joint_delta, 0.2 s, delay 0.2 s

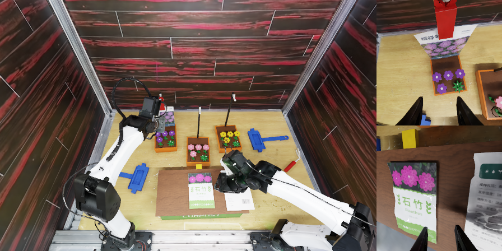R joints 46 72 57 -52 -12 47, 172 -74 158, 13 43 -89, 8 -90 -42, 36. L joints -19 94 91 -45 -13 -7, 435 204 251, 67 1 -74, -6 -100 -8, 45. Camera -116 53 914, 63 0 -78, 0 -100 0

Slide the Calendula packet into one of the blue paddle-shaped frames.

R500500500510500500501 L545572584266566533501
